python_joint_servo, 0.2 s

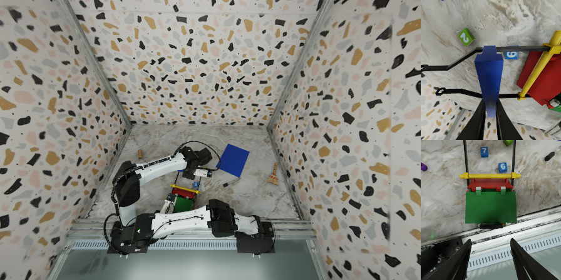R joints 97 129 120 -91 28 113, 34 101 118, 49 -12 -87, -24 -97 0, 64. L joints -55 109 91 -69 -19 48, 263 35 118, 30 14 -94, -94 21 -27, 17. Camera -133 -52 872, 64 -3 -76, 0 -100 4
right.servo_j([1.687, 2.257, 2.096, -1.595, 0.488, 1.969])
right.gripper.move(0.064)
left.servo_j([-0.953, 1.902, 1.595, -1.201, -0.327, 0.837])
left.gripper.move(0.017)

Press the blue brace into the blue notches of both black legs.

right.servo_j([1.685, 2.254, 2.095, -1.598, 0.489, 1.968])
left.servo_j([-0.951, 1.919, 1.591, -1.186, -0.386, 0.844])
left.gripper.move(0.000)
